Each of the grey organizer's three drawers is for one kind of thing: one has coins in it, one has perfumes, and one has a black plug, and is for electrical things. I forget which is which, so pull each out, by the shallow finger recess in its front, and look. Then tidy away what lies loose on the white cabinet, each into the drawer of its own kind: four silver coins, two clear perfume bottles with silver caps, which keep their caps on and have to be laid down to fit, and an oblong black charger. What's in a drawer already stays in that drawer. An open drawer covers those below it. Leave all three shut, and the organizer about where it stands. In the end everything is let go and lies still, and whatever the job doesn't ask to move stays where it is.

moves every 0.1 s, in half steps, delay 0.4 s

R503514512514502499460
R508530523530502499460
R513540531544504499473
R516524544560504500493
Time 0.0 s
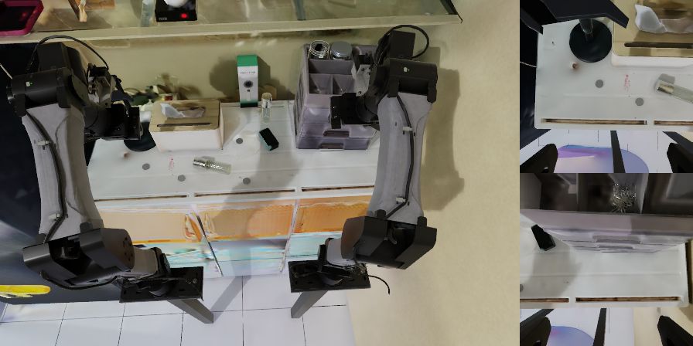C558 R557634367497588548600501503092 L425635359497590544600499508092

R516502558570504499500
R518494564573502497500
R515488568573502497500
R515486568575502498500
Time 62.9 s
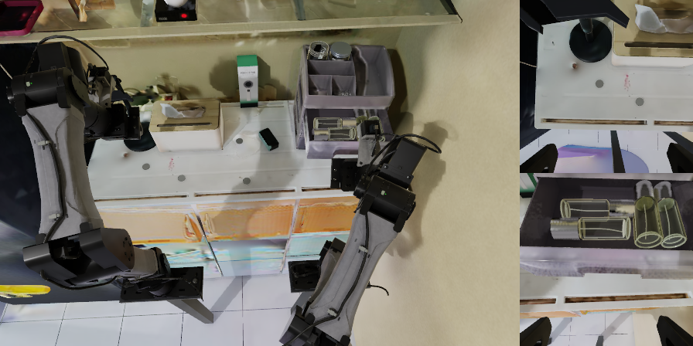C558 R558652348498565576600501502091 L425635359497590544600499508092

R528504599529510495500
R527498605533510493500
R527492609537510492500
R525488605537510492500
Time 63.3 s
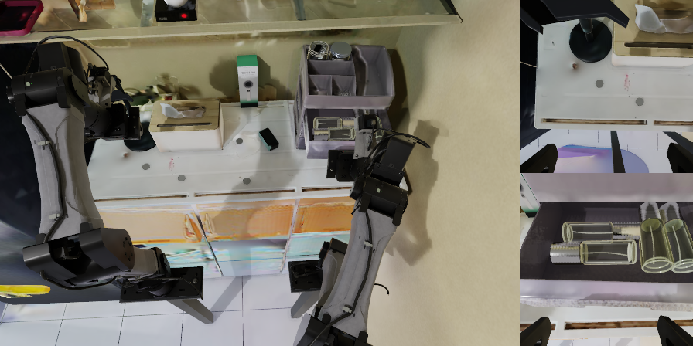C558 R558652357497556583600503502091 L425635359497590544600499508092

R524484581533510491500
R523480573531510491500
R521484565529510491500
R520486562527510493500
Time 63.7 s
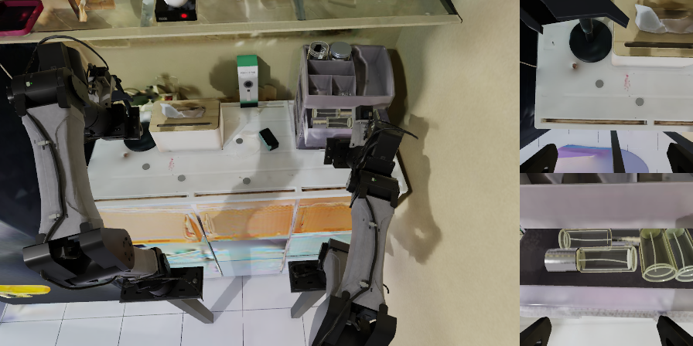C558 R559654371496548588600503502091 L425635359497590544600499508092

R519490554525510493500
R516492538521510494500
R517492534519508494500
R515496532515508493500
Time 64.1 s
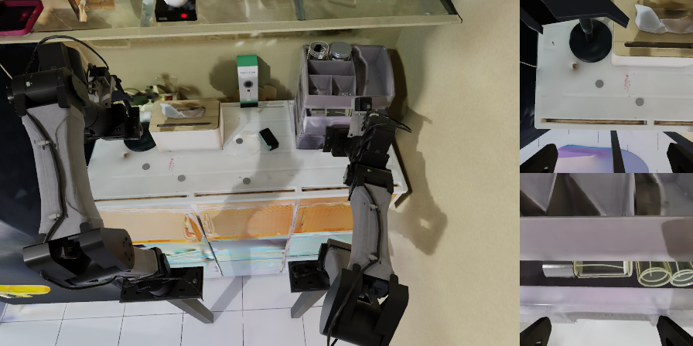C558 R560654380497539592600503502091 L425635359497590544600499508092

R515502532513508493500
R513504529513508493500
R513504529513508495500
R511504527513508495500
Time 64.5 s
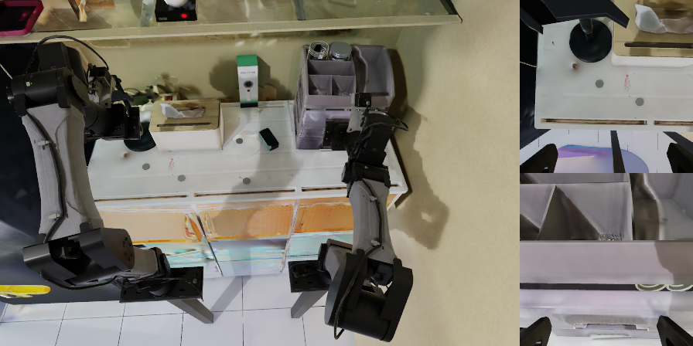C558 R560652384498533594600502501091 L425635359497590544600499508092

R512504521511508495500
R511506515509508495500
R511508511507508495500
R511510509504508496500
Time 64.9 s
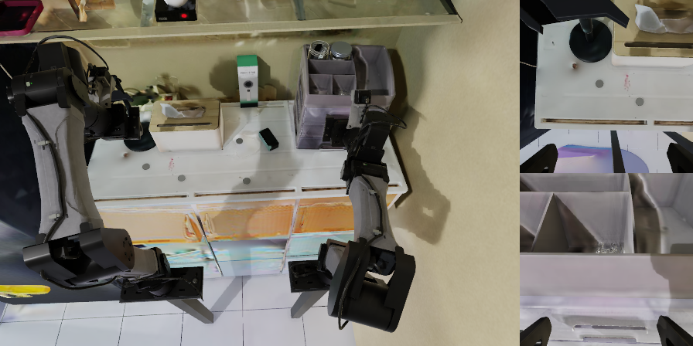C558 R561652387498530595600502501091 L425635359497590544600499508092

R511514509504508496500
R511514509504508496500
R511514509502508496500
R511514509502508496500
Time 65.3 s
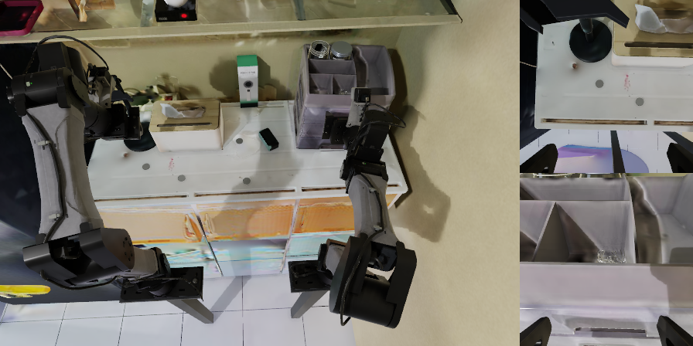C558 R560651388498528596600502501091 L425635359497590544600499508092

R511514509502508496500
R511512507502508496500
R511512509502508496500
R511514507502508496500
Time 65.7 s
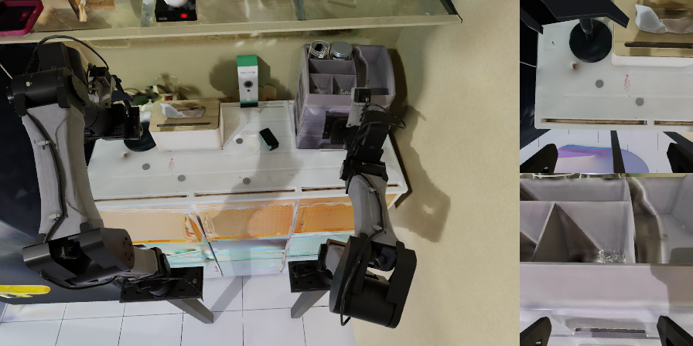C558 R560651388499528596600502501091 L425635359497590544600499508092

R511514507502508496500
R512526483496506496500
R510538459490506495500
R510560447478506496494
R511576449466506495494
R513598475472506495488
R513610493480506496488
R516604506490506495488
R517576514501506492488
R516532518509504491488
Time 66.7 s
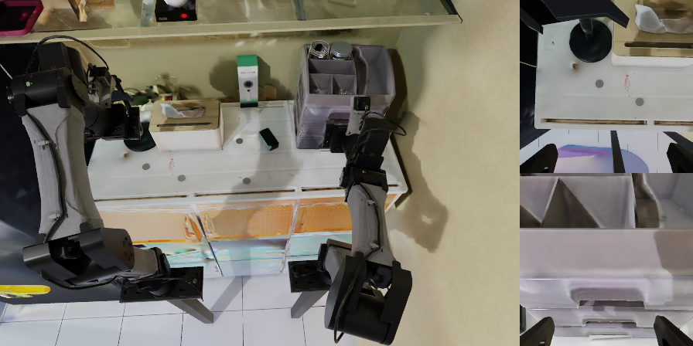C558 R560656381499536593600502500082 L425635359497590544600499508092

R516514522515504489488
R514512522515504489488
R514524518513506491488
R513524513511506491492
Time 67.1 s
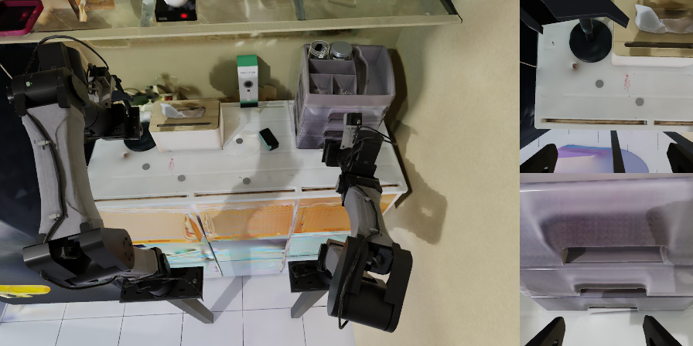C558 R560672381498544590600504500063 L425635359497590544600499508092

R513518513513506491500
R511516513513506491500
R511518513511506493500
R509516511509506493500
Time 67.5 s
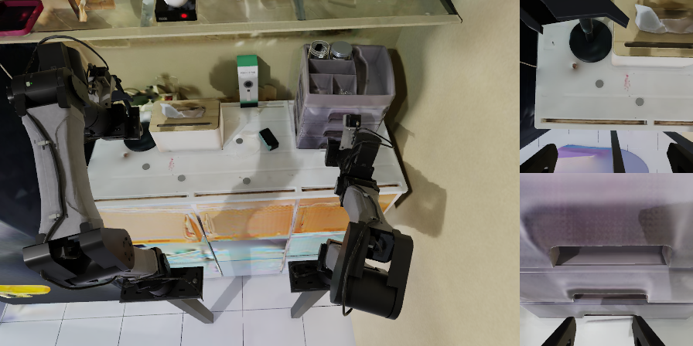C558 R560674383499541591600504500047 L425635359497590544600499508092

R509510507509506493500
R508506503507506493500
R508508501505506494500
R508510499503506494500
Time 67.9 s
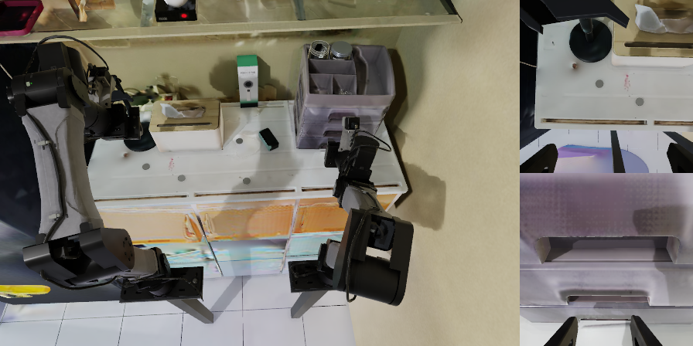C558 R561676385499538593600503500046 L425635359497590544600499508092

R508512499503506494500
R508512499503506494500
R508512499503506494500
R508514499503506494500
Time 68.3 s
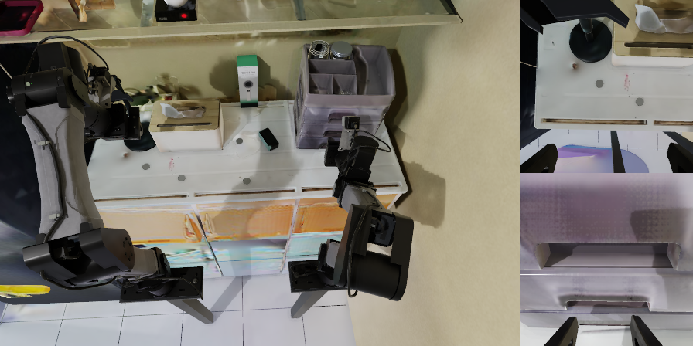C558 R561675386499536593600502500046 L425635359497590544600499508092

R508514497501506494500
R506512499500504496500
R506506501503504494500
R506506501503504494500
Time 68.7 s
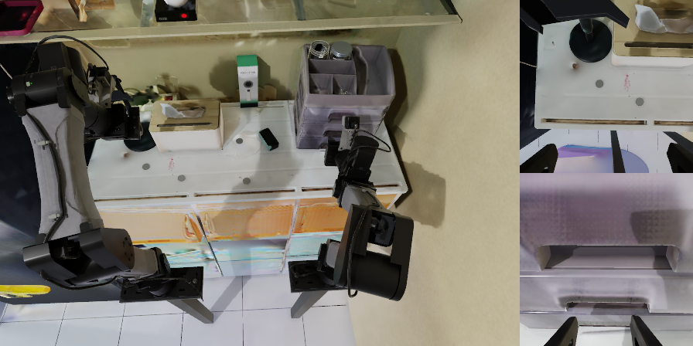C558 R561675386499535594600502500046 L425635359497590544600499508092

R506506499503504494500
R506508499502504496500
R506508499500504496500
R506508499500504496500
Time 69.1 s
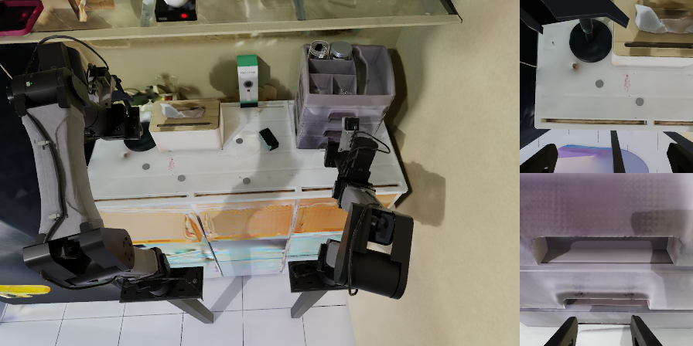C558 R561676386500535593600502500046 L425635359497590544600499508092

R506508499500504496500
R506508499500504496500
R506508499500504496500
R506508499500504496500
R506506499500504496500
R504504500
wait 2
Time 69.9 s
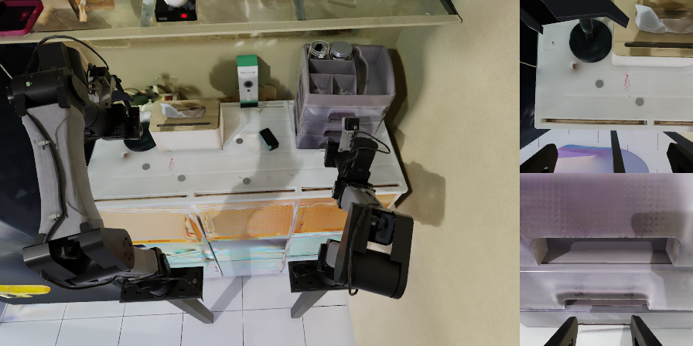C558 R561676385500535594600502499046 L425635359497590544600499508092

hold
hold
hold
hold
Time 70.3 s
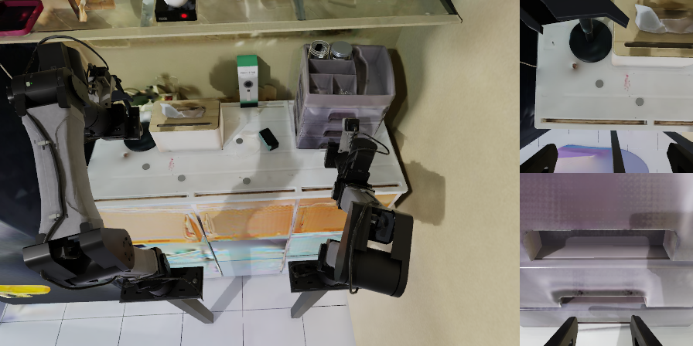C558 R562677385502535593600501498046 L425635359497590544600499508092

R501496508504500496500
R500490516508500497500
R502492518508500497500
R502488516508500499500
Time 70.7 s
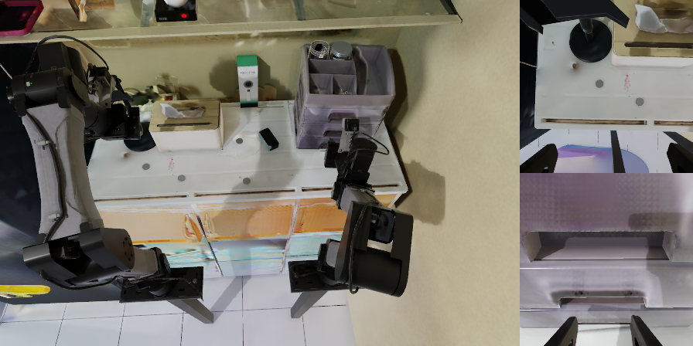C558 R562677385502535594600501498046 L425635359497590544600499508092

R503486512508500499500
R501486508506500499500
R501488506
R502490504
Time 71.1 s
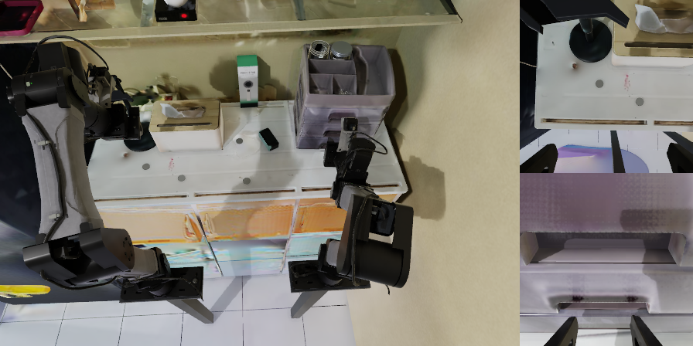C558 R562678387502534594600500498046 L425635359497590544600499508092

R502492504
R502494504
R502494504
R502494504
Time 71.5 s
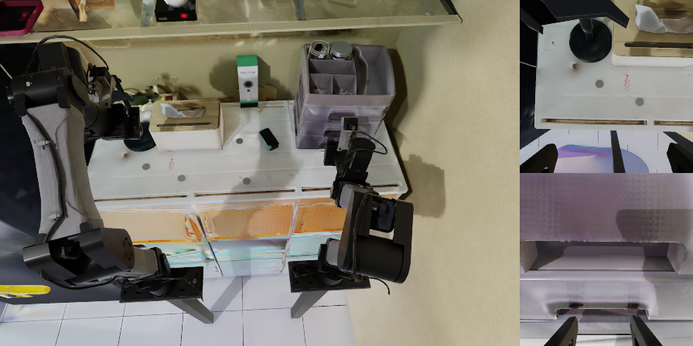C558 R562677388502532595600499498046 L425635359497590544600499508092

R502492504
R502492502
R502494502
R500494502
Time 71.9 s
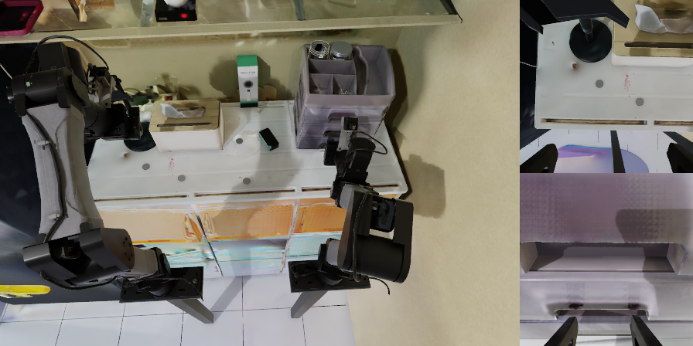C558 R562677388502532595600499498046 L425635359497590544600499508092

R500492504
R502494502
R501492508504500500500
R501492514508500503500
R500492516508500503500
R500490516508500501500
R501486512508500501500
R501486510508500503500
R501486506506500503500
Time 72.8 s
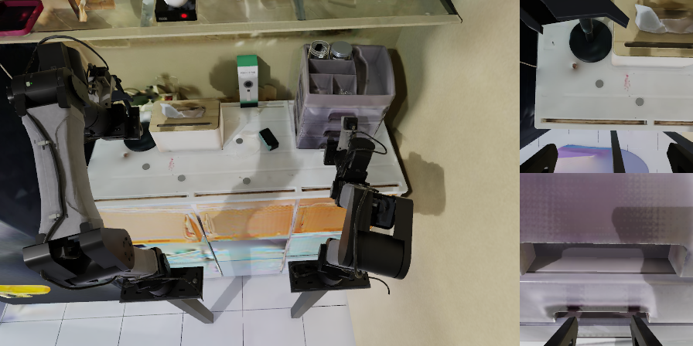C558 R562678389502531595600499498046 L425635359497590544600499508092

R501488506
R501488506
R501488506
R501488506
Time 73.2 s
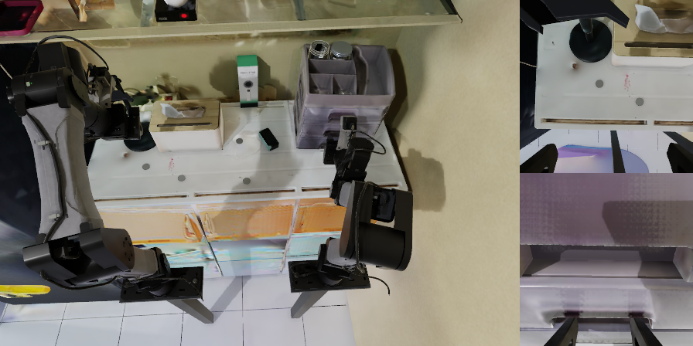C558 R562677390502530596600499498046 L425635359497590544600499508092

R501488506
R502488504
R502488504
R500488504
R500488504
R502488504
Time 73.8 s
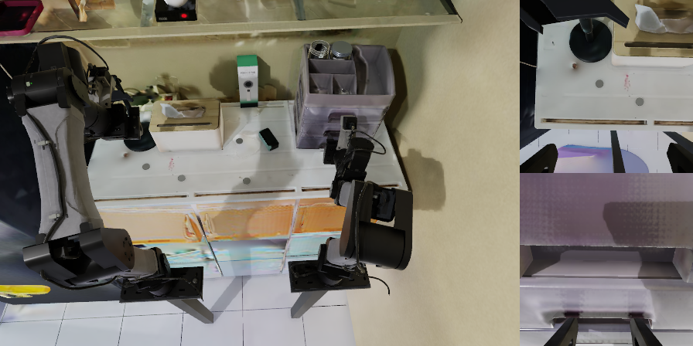C558 R562677390502529596600499498046 L425635359497590544600499508092

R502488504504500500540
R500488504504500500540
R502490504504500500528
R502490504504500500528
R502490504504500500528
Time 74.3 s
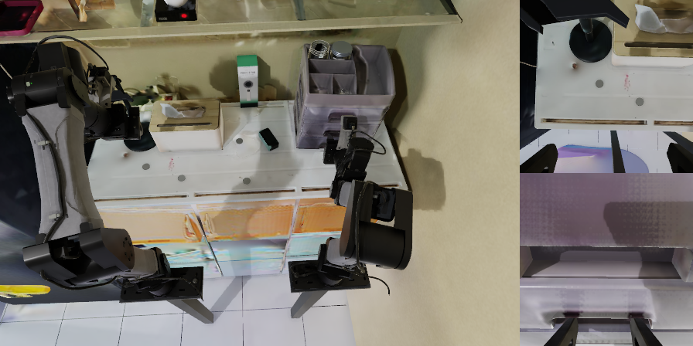C558 R562677390502529596600500498063 L425635359497590544600499508092

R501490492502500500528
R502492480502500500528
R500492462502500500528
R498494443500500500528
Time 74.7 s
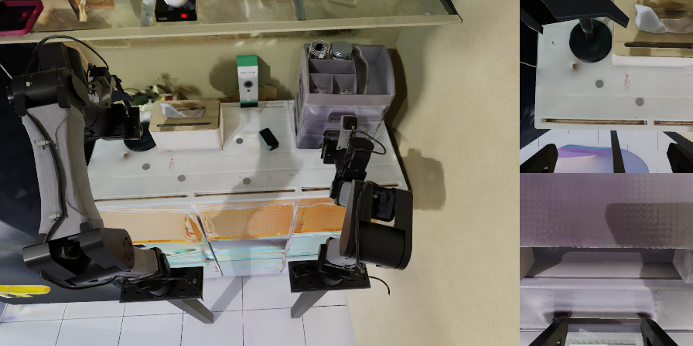C558 R562677390502529596600500498063 L425635359497590544600499508092

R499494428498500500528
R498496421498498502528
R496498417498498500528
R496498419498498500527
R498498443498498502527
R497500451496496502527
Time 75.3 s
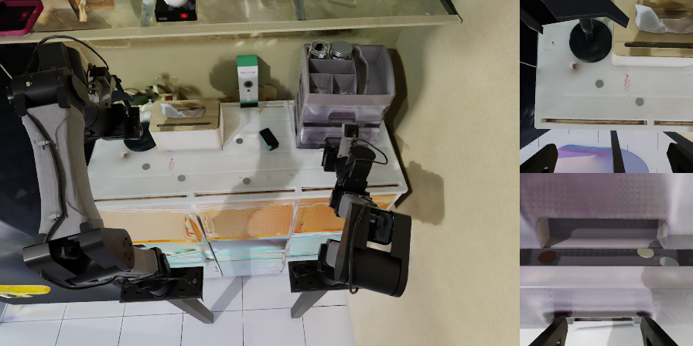C558 R562677380503529596600500497063 L425635359497590544600499508092

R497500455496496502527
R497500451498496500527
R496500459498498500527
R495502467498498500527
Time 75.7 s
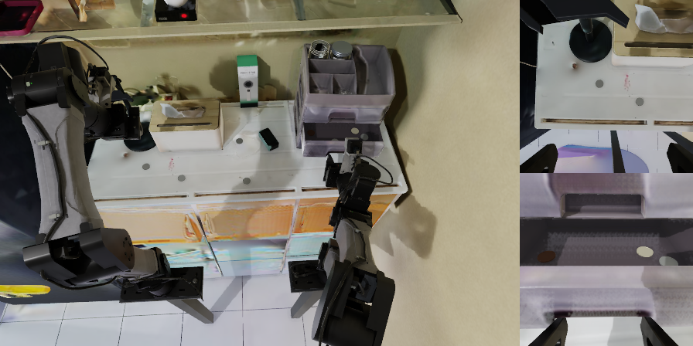C558 R562677370503530595600500497063 L425635359497590544600499508092

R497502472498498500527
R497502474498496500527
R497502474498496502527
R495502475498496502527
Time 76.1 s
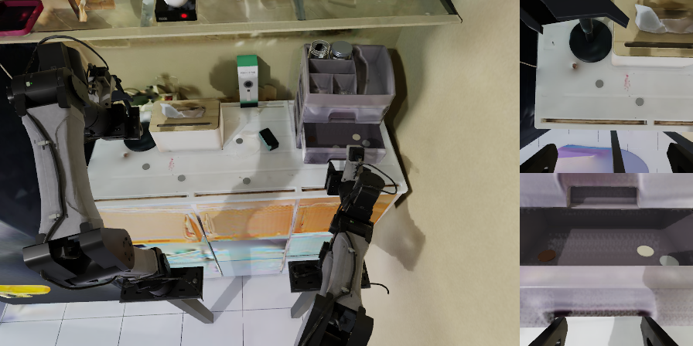C558 R562677364503531595600500497064 L425635359497590544600499508092

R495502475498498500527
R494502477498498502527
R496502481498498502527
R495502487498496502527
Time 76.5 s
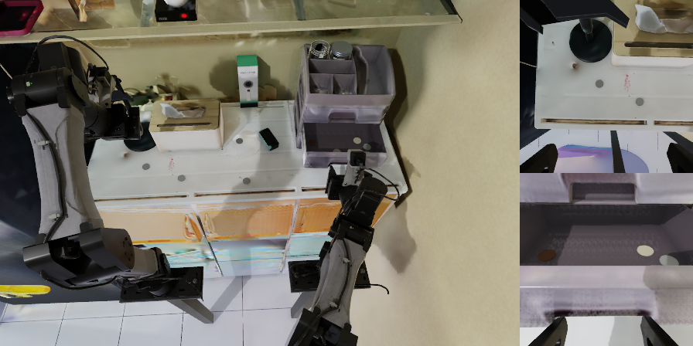C558 R562677361503531595600500497064 L425635359497590544600499508092

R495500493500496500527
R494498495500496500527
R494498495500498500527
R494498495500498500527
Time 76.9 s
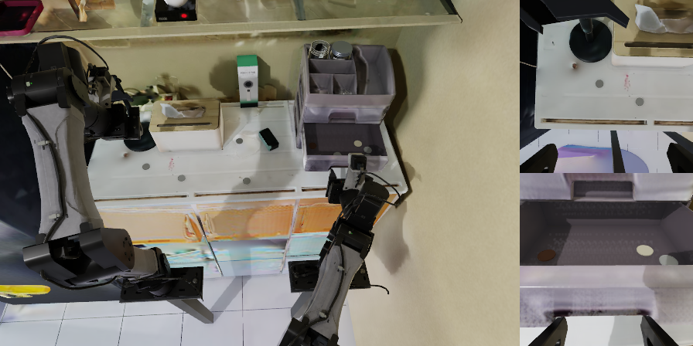C558 R562677358503531595600499497064 L425635359497590544600499508092

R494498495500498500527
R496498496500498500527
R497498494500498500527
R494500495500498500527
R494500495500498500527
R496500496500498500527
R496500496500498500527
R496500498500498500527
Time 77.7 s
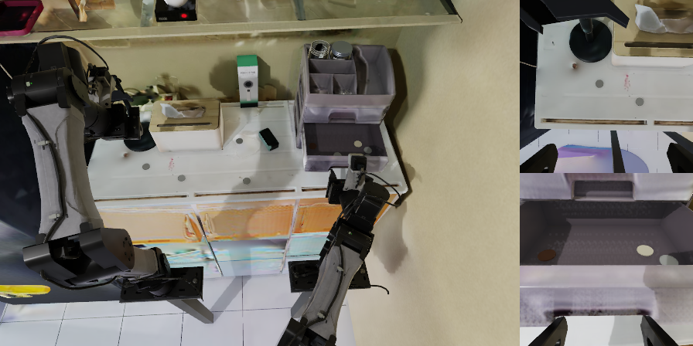C558 R562677358503531595600499497064 L425635359497590544600499508092

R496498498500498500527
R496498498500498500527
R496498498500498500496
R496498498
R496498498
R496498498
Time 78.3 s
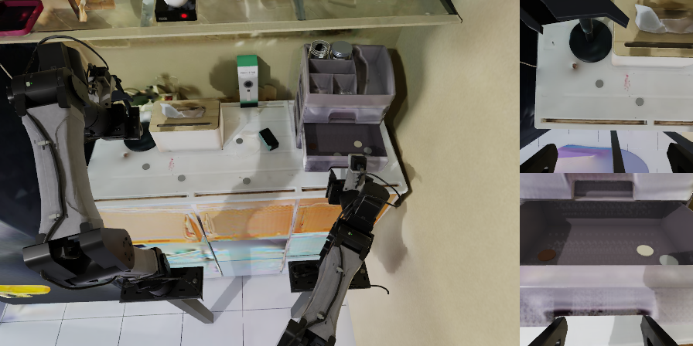C558 R562677358503531595600499497064 L425635359497590544600499508092

R496496498
R496498498
R496498498
R496498498
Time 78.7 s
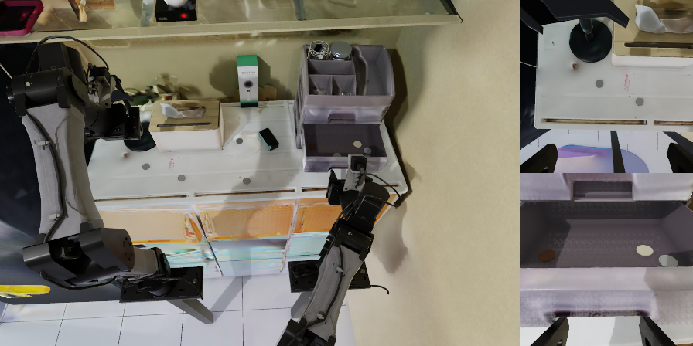C558 R562677358503531595600500497061 L425635359497590544600499508092

R496498498
R496498498
R496498498
hold
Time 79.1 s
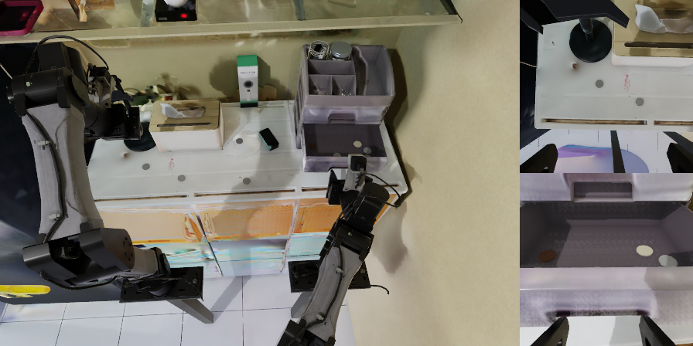C558 R561677358503531595600499497061 L425635359497590544600499508092

hold
hold
hold
hold
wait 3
